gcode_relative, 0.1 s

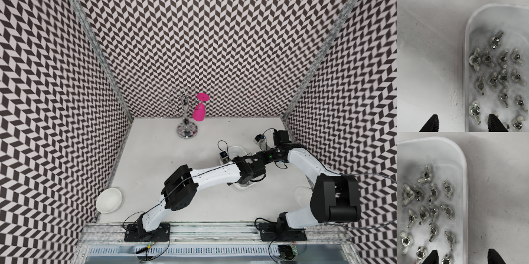R 330 -243 110, 35 38 -86, 43 -88 -21, 46. L 251 -84 113, 51 8 -85, 44 -88 18, 46. Camera -114 67 885, 63 0 -78, 0 -100 -1

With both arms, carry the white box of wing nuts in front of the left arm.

T1 G91 G1 X1.4 Y2.7 Z-8.7 A0.0 B0.0 C0.0 S45.8
T2 G91 G1 X2.0 Y-0.9 Z-8.4 A-0.1 B-0.1 C0.0 S46.1
